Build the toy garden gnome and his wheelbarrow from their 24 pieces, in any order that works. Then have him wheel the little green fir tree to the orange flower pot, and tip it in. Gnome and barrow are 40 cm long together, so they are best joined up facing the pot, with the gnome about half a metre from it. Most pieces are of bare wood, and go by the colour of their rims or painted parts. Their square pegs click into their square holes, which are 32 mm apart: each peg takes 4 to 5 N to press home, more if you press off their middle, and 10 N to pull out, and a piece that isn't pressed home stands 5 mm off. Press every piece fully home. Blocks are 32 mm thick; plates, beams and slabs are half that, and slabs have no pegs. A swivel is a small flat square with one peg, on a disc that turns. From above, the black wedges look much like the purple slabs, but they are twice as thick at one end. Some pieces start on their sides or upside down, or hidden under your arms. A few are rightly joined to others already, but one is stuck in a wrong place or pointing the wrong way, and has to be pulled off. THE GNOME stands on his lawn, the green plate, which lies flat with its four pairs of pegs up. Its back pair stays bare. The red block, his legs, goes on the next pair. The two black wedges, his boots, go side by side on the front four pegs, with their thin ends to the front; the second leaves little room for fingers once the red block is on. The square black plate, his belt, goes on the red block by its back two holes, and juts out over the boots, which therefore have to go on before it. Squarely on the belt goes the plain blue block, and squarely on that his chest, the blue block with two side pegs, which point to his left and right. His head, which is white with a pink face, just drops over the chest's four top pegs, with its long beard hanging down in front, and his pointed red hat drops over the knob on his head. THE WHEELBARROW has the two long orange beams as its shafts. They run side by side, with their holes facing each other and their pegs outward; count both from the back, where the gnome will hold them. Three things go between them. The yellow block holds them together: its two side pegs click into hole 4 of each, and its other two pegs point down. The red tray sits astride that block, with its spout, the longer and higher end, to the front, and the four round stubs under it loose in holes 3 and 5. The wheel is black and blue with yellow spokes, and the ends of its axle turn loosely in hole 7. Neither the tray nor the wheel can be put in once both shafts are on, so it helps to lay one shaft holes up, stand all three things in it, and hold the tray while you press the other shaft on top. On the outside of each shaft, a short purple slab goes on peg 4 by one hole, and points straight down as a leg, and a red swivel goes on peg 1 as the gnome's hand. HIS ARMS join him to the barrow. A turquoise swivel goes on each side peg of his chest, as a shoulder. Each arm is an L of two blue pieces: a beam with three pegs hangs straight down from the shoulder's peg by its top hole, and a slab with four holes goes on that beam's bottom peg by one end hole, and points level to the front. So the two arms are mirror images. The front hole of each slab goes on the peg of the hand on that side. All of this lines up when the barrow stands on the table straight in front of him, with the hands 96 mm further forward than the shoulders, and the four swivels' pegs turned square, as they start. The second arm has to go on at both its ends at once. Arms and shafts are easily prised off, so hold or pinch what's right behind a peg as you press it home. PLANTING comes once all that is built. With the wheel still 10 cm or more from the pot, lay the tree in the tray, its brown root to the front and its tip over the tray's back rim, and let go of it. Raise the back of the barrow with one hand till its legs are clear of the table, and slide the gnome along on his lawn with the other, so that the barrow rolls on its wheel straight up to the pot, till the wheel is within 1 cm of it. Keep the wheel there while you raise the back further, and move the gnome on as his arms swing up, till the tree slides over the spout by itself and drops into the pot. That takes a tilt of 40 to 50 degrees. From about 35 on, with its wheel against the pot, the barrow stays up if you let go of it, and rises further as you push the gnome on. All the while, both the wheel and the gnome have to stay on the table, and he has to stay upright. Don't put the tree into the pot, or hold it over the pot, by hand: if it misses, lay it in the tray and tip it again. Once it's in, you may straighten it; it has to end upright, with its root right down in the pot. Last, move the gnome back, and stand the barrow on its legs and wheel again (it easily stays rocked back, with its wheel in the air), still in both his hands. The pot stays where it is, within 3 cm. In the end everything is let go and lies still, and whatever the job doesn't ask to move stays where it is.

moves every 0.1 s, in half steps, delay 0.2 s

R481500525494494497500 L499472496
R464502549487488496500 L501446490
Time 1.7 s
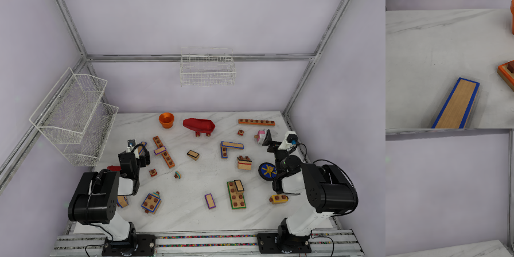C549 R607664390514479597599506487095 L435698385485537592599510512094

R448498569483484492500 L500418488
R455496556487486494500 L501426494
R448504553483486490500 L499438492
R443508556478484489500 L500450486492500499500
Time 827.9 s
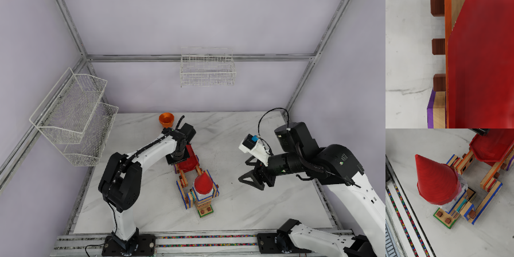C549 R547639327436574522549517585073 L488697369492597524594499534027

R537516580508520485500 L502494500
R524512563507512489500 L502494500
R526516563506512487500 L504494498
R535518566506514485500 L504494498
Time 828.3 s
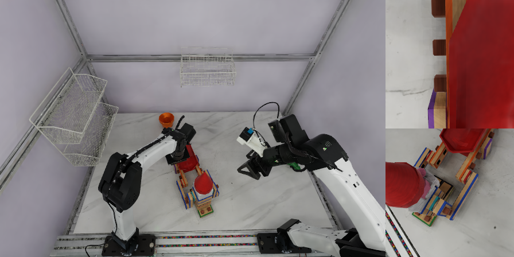C549 R551645338446580526559515579073 L488697369492597524594499534027

R546522577504518483500 L504494499
R534516560504512487500 L502494500
R538518558502510488500 L502494498
R544518559502510486500 L504494498
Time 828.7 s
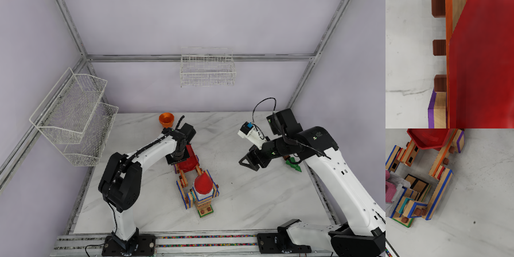C549 R555649347453583529566512574073 L488697369492597524594499534027

R555526570502514484500 L504494498
R543520553502512486500 L504494499
R546522546500510486500 L504484498
R553522548500510486500 L506474497500500498500
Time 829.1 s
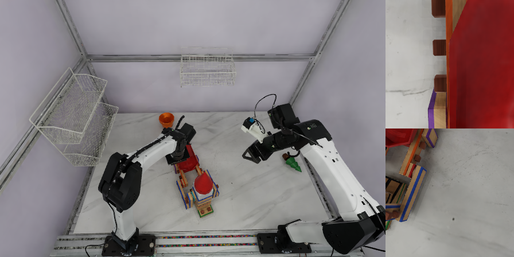C549 R562653355460586531572509569073 L488697369492597524594499534027

R566530558498514484500 L508466497
R552524546498510486500 L508466499
R552524542498510486500 L507450495
R558522541498510486500 L504436487
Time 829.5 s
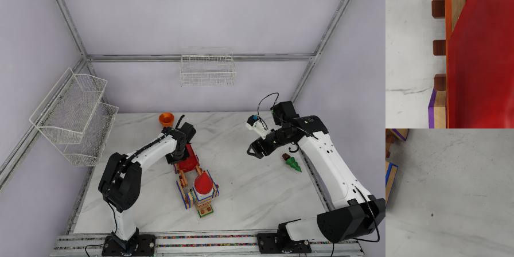C549 R570658362468589531578506563073 L488695369492597525594499534027

R571530547496512484500 L506416485
R557524539496510486500 L504432485
R557526533496508486500 L504452481
R565526532496508486500 L502470482
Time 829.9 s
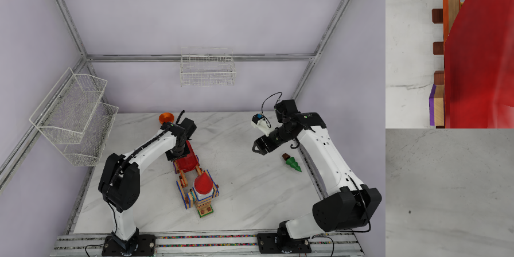C549 R578663368475592530582504557073 L488688370492597525594499534027

R577532536494510485500 L502472486
R562526528495508489500 L505472491
R561528522493508489500 L507472493503498494500
R565528520493508489500 L507470493503498494500
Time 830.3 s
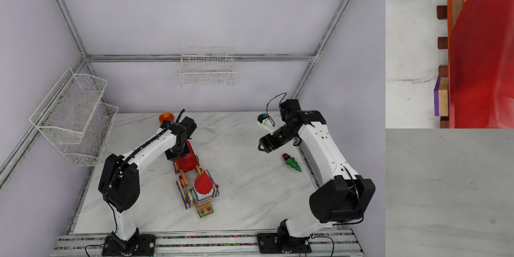C549 R588668372482594528586501552073 L488687368491597523594501534027

R579534522490510487500 L507470495503498494500
R565528518493508489500 L507470495503498494500
R564530514491506489500 L507470495505498493500
R568530509491506489500 L507472495503498494500
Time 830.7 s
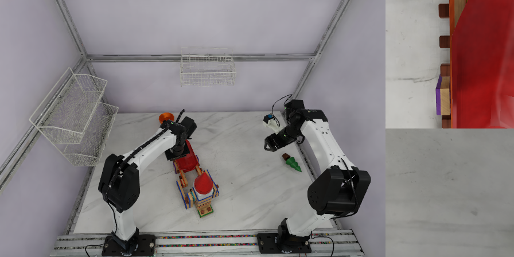C549 R597673375488596524589500546073 L487687368491597522594501534027

R580538510488510487500 L507474495503498494500
R565532506489508489500 L507472495505498493500
R565532502489506491500 L510472497505498493500
R571532501489506491500 L510472497505498493500
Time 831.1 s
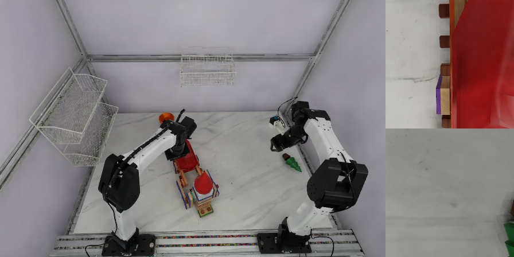C549 R607678377493598520591498541073 L487687368490597522594501534027

R582540497487508492500 L508472497505500493500
R566532498487506492500 L508472497505500493500
R563534492487506492500 L508472497505500493500
R567534489487506492500 L508472497505498493500
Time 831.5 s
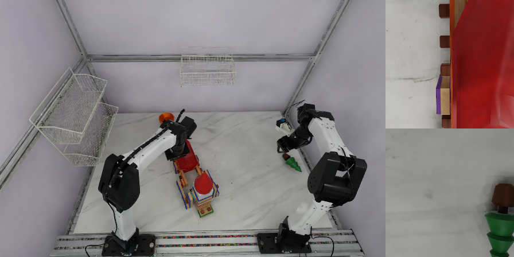C549 R618684377497599515593498536073 L487687368490597522594501534027

R573538485485506494500 L509472495505498493500
R565534486485506496500 L508474497503500494500
R555532485487504496500 L508476497503500494500
R541528489489502495500 L508478497503500494500
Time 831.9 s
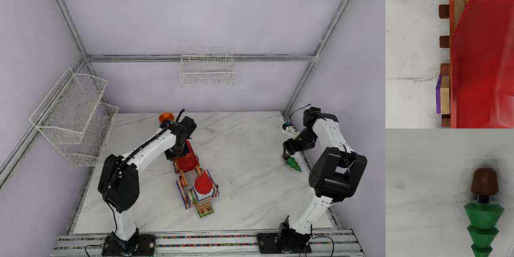C549 R628690375500600509595497530073 L487686368491597523594501534027

R537528487490500497500 L507480495503500494500
R531530488490500497500 L507480495503500494500
R528526486490500499500 L507480495503500494500
R521524487492500499500 L507480495
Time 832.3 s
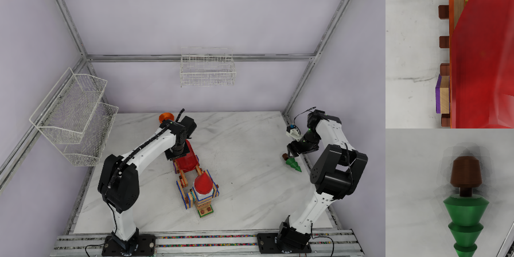C549 R633693375502600507596497529073 L487686368491597523594501534027

R514526486492500499500 L507482495
R512528484492500499500 L507484495
R512534480490500501500 L508488497
R512536480488500502500 L508490497
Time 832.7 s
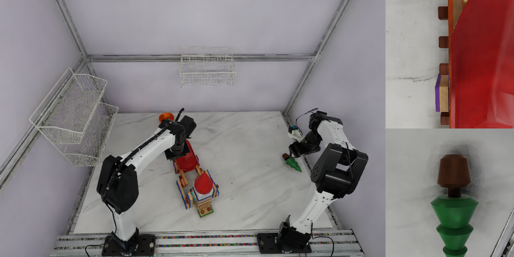C549 R635694375503600507596495528073 L488685368492597524594500534027

R510532481488500502500 L508490497
R506528481488498502500 L508490497
R503522479488498502500 L508490497
R503520479490498501500 L508490497
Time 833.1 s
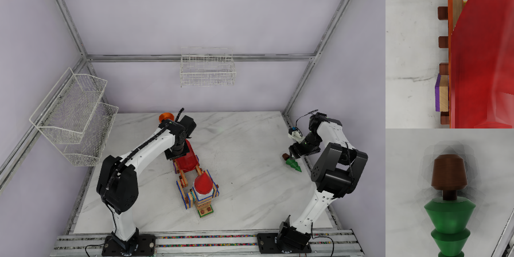C549 R636697375503600506596495528073 L488685368492597524594499534027

R503520479490500501500 L506490497
R501518480490500503500 L502492498
R501516480490500503500 L500494498
R502516482490500503500 L500496500
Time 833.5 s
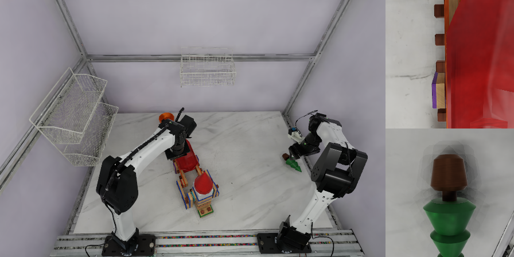C549 R637697375503600506596495528073 L488684368493597524594498534027

R502516482490500503500
R502516482490500503500
R502516482490500503500
R502516482490500503500
R502514482490498503500
R500510484492498501500
R498506488494498501500
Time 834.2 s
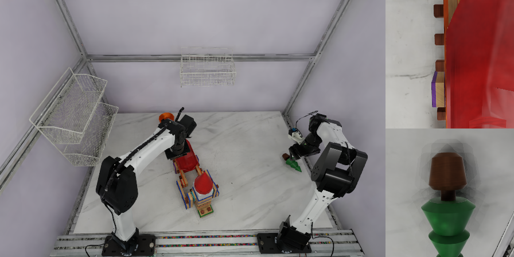C549 R637699375503600505596496528073 L489683368494597524594498534027

R496504488
R497502490
R497502490
R497502490
R497502490
R497502490
R497502490
R497502490
R497502492
R497500494
